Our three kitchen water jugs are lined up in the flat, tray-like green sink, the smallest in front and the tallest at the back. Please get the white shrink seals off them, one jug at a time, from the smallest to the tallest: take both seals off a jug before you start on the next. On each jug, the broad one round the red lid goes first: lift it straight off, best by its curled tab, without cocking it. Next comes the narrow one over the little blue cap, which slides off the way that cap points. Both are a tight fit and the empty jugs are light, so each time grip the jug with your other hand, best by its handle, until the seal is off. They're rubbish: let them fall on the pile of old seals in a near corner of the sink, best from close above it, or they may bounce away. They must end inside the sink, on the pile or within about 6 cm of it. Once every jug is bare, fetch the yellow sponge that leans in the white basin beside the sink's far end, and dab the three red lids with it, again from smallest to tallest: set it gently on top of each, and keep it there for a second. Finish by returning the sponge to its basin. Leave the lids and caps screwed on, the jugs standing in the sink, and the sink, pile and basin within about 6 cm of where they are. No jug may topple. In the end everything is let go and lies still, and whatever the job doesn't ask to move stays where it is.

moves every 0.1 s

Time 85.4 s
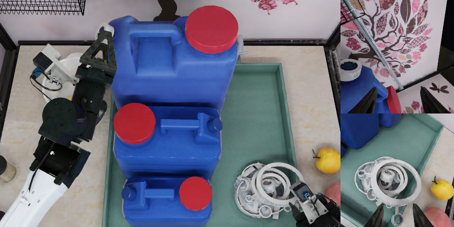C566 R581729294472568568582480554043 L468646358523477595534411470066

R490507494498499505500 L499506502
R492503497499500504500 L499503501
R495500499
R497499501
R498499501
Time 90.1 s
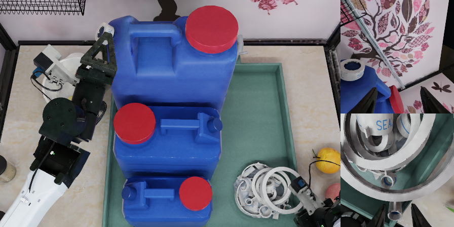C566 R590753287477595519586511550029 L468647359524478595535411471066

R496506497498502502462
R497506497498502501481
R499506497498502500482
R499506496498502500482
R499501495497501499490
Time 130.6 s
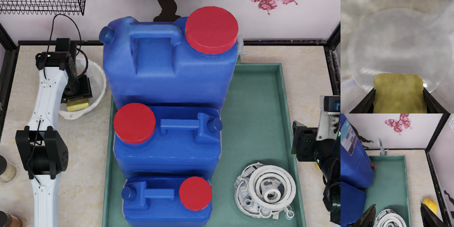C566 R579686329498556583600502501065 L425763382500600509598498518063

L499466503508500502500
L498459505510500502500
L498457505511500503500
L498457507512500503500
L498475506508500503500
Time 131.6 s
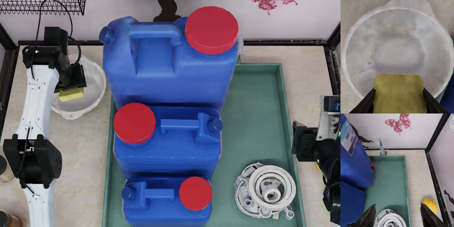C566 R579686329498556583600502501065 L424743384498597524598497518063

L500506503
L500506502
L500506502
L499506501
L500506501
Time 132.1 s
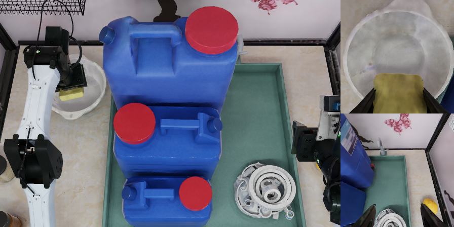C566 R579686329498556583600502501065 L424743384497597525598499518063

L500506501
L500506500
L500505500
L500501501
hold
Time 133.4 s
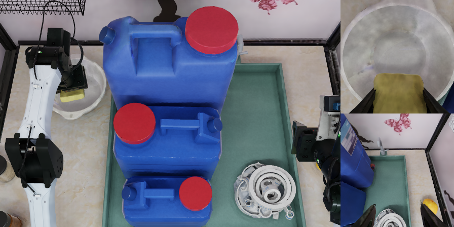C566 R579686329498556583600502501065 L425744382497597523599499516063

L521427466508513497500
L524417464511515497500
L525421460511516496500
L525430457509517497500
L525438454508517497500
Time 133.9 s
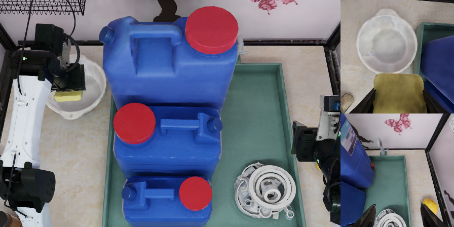C566 R579686329498556583600502501065 L433715370505593536600496499063

L526441453508517497500
L528443450508517496500
L530442449510518496500
L533446447510518496500
L536449447510519496500
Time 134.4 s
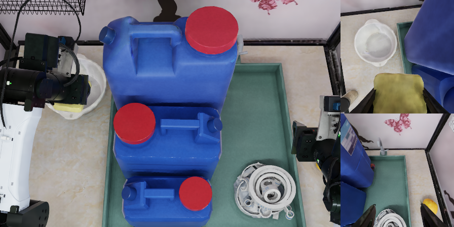C566 R579686329498556583600502501065 L444693353516587546597494478063

L535458452509517497500
L532467458507515497500
L529473463506513497500
L520481473504510498500
L522483472504510498500
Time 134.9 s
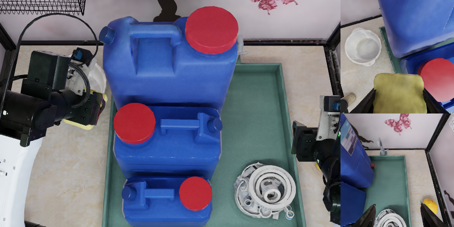C566 R579686329498556583600502501065 L455683341525584549592494462063

L526482470505511498500
L531479465507513498500
L522481470506510498500
L520486472505509498500
L523492472503509499500
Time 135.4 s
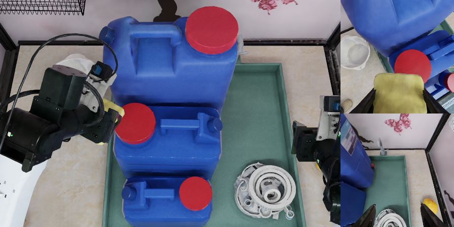C566 R579686329498556583600502501065 L467678330534581548585495448063

L530494469503511500500
L525493475503509499500
L521495476502507500500
L522497475502507500500
L527499471501509501500
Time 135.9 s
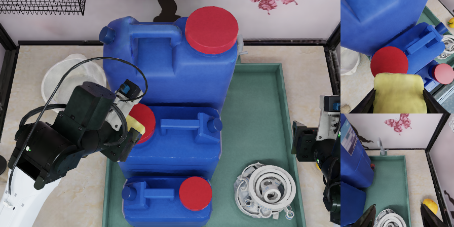C566 R579686329498556583600502501065 L480678320539582543576498435063

L521499475501508500500
L519502478500507500500
L521507480499507502500
L528510476499509503500
L523509481499508502500
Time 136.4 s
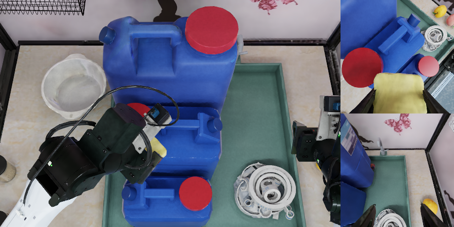C566 R579686329498556583600502501065 L491680309543583536565500424063

L523516485497507503500
L524522488497507505500
L530526485496509506500
L526520488497508504500
L525521490497507503500
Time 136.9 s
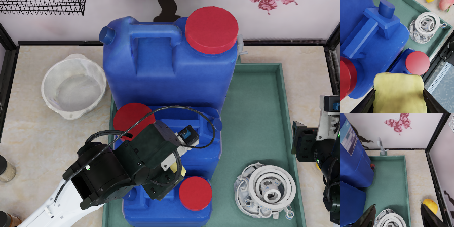C566 R579686329498556583600502501065 L500688302539588526555500417063

L526522489497508503500
L530526487497510504500
L527522489497509503500
L526524490497509503500
L525524489497509503500
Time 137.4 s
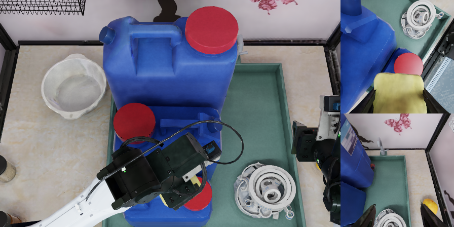C566 R579686329498556583600502501065 L509697298535592519547500412063

L524522489497509503500
L519526492497507503500
L512525496497504503500
L506520499498502502500
L505516500498502501500
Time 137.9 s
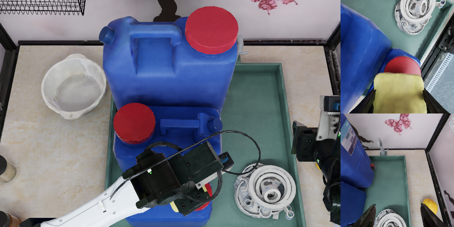C566 R579686329498556583600502501065 L513706295530594514542500409063

L505516500
L505516500498502501500
L505514499
L505510500
L504511499498501500500
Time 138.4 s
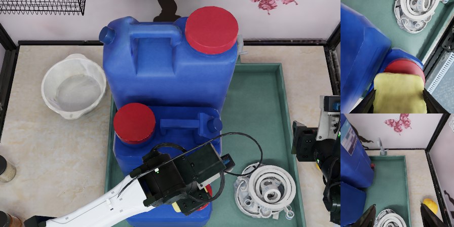C566 R579686329498556583600502501065 L514711296528595513542500409063

L503512499
L503511499498501500500
L503510499
L502507498
L502506498
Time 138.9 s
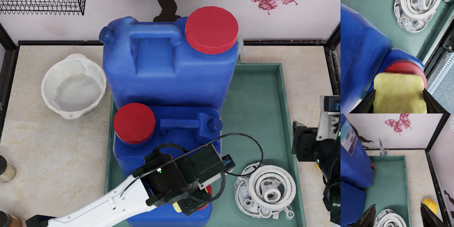C566 R579686329498556583600502501065 L514713296527595513542500409063

L502507498
L502506498
L502506498
L501506498
L501505497
L501504497
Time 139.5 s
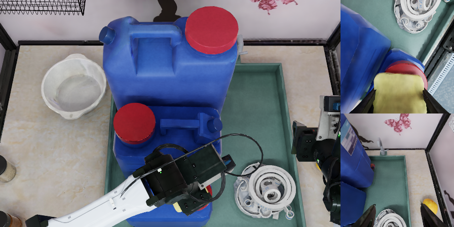C566 R579686329498556583600502501065 L515713296528595513542500409063

L501504497
L500504497
L501504497
L501504497
L500504497
L500504498
L500504497
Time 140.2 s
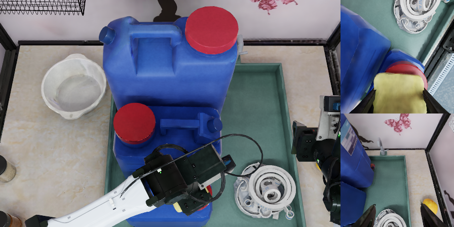C566 R579686329498556583600502501065 L515713296528595513541500409063

L500503497
L500503497
L499503497
L499503497
L499503497
L499503497
L499503498
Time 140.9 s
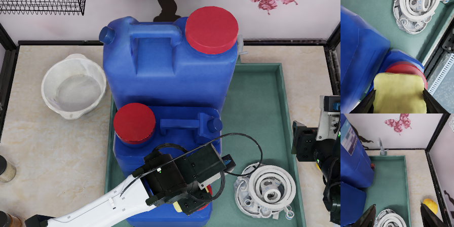C566 R579686329498556583600502501065 L515713296529595512541499409063

L499503498
L499503499
L499503499
L498494498500500500500
L497485498501500498500
L496470497502500496500
L495457497504500493500
L494459499505500494500
L494465503507499494500
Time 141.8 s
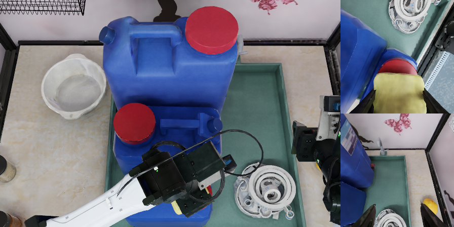C566 R579686329498556583600502501065 L515709294530595508540495408063

L495474505507498495500
L496478507508498496500
L497477509509498495500
L498477509509498495500
L498478509509498495500
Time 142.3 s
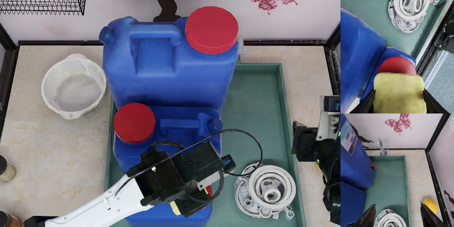C566 R579686329498556583600502501065 L514708293530595508540495408063

L498480507507498495500
L498485504505499496500
L499488503504499496500
L501493502502500498500
L502498502
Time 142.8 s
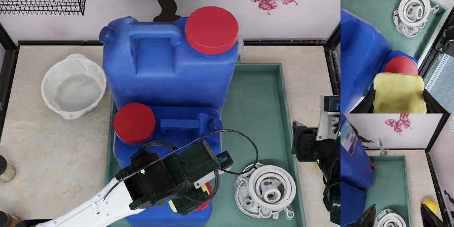C566 R579686329498556583600502501065 L514702295534593515541499409063

L502502501
L501505500
L501506500
L501505500
L501505500
L501505500
L501505500
L501505500
L501505500
L501504500
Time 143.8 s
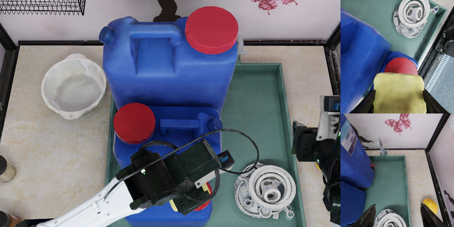C566 R579686329498556583600502501065 L514702295534593515540499409063

L500502500
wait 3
L496494504502498498500
L492488508504496496500
L485477516507493492500
L479464523510491487500
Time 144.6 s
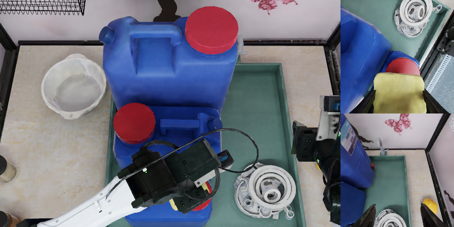C566 R579686329498556583600502501065 L513703297534593516542500409063

L472452532514488483500
L471447536516487481500
L472449538517486481500
L474453540517487481500
L476458539516487482500
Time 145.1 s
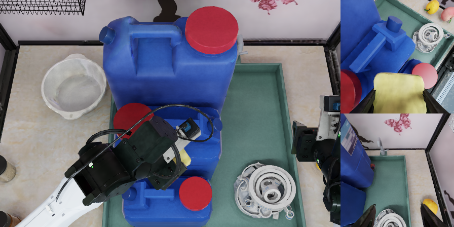C566 R579686329498556583600502501065 L502689311546581536558504418063

L478459538516488483500
L484463530515491485500
L483465530515491485500
L480465532515491485500
L482467529514492486500
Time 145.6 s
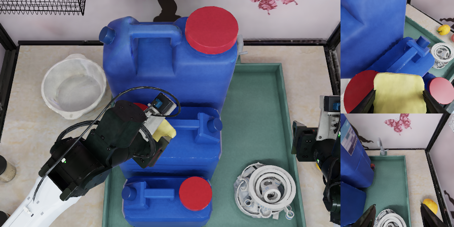C566 R579686329498556583600502501065 L494682324549569553570505428063

L481468532515491485500
L481471533516491484500
L483474529515493486500
L484479529515493486500
L487482528515494485500
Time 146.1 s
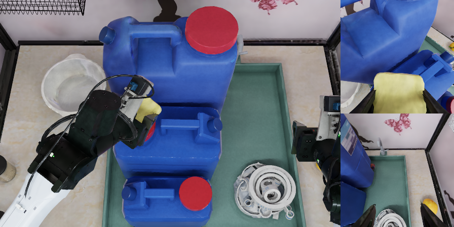C566 R579686329498556583600502501065 L486682336549558565578504438063

L490482520513495487500
L495486513512497489500
L501487505511500491500
L501489500509500492500
L500489500508500493500
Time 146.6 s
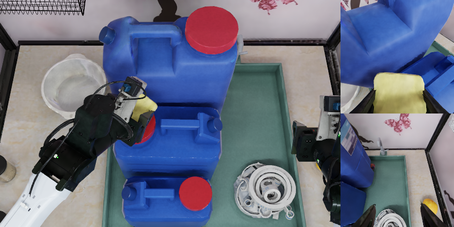C566 R579686329498556583600502501065 L484688340549553569580504440063

L501488501508500493500
L500491500506500493500
L500494500505500494500
L500497500504500495500
L500499500503500496500
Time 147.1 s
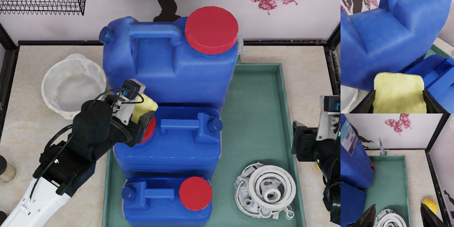C566 R579686329498556583600502501065 L484689341551548572580504440063

L499501499502500497500
L499503499
L498502498
L498501498
L498501497
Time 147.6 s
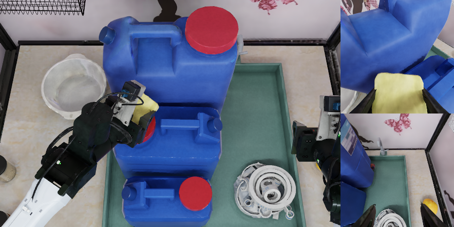C566 R579686329498556583600502501065 L485690341552546572580504440063

L498500497
L498500497
L497500497
L498500497
L498500497
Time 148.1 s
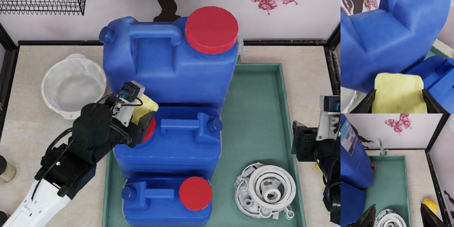C566 R579686329498556583600502501065 L485690341552545573580503440063

L498500498
L498500499
hold
hold
hold
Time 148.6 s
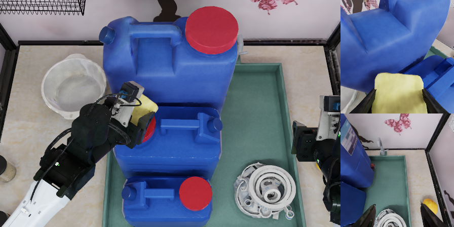C566 R579686329498556583600502501065 L484690341552545572580502440063

hold
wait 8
L500490500
L500481500
L500466500
L502454502
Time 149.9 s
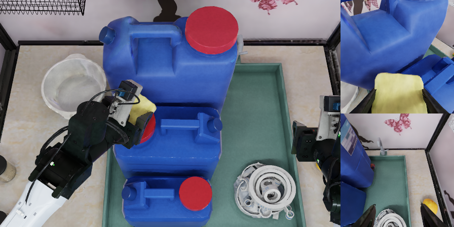C566 R579686329498556583600502501065 L483685339552547571580502440063

L503463505
L503480504
L503498504
L504500505
L505495506
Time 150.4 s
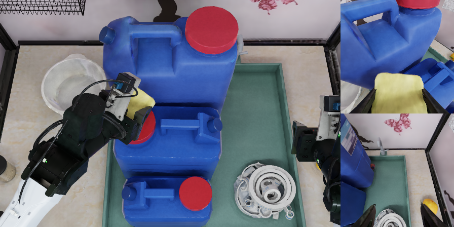C566 R579686329498556583600502501065 L483680339551548571580502440063

L505492506503500498500
L504491505503500498500
L504489504504500498500
L503489503504500498500
L503492502503500498500
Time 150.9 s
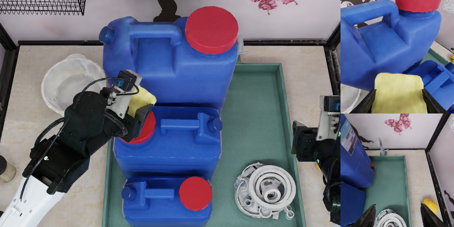C566 R579686329498556583600502501065 L484679340552547571580502440063

L502496501
L501499500
L501500500
hold
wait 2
L505493503501500499500
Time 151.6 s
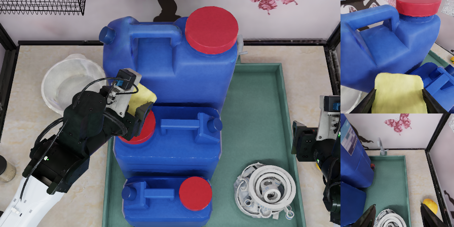C566 R579686329498556583600502501065 L484677341552545573581502441063

L511485506503501497500
L521471512507501495500
L528462515510502493500
L533453522513502491500
L533449528514502489500
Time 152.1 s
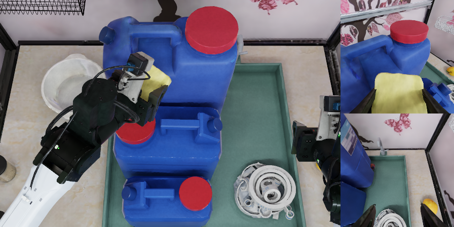C566 R579686329498556583600502501065 L494665347557533575579503439063

L533448532515502488500
L534448533516502488500
L535449533517502487500
L537449533518503487500
L534458531517503488500
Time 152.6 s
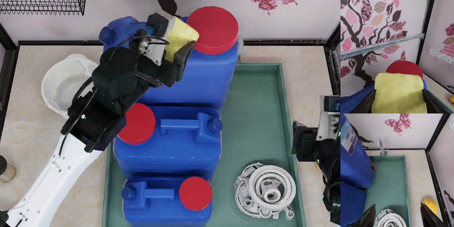C566 R579686329498556583600502501065 L508645362561507579579503438063

L531466529516502489500
L529475526514502490500
L530485527513502490500
L530494529512502491500
L524501522509502494500
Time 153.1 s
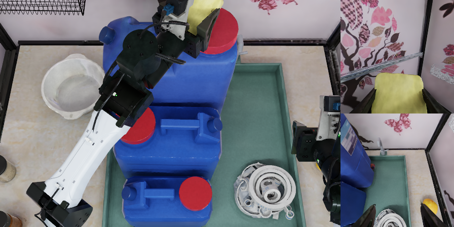C566 R579686329498556583600502501065 L519639375562486577578504438063

L517512515504502498500
L510517507500502501500
L506514501499501501500
L506518501497501502500
L505517500497501503500
